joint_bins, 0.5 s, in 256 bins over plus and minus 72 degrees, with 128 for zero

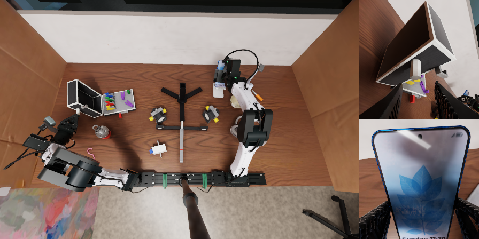R joints 3 124 98 -19 3 4, 588 -238 132, 71 -4 -70, -6 -100 -1, 76. L joints 66 105 60 -7 72 -9, 293 540 166, 95 -19 -24, 10 -55 83, 38. Camera 26 39 902, 33 -2 -94, 0 -100 2

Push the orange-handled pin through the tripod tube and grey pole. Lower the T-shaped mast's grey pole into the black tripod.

128 126 127 127 128 128 255 117 106 113 105 106 130 181
